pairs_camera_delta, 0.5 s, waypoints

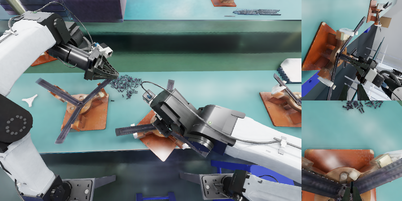R 37 55 474, -29 -4 96, 69 -70 18, 5. L -127 -90 448, 85 37 37, 51 -47 -72, 14. Camera 586, 2 -47 -88

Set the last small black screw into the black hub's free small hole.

R: position x=+9 y=+29 z=+12 rotation rx=-9.1 ry=-3.8 rz=+0.1 grip=-5 | L: grip=-1
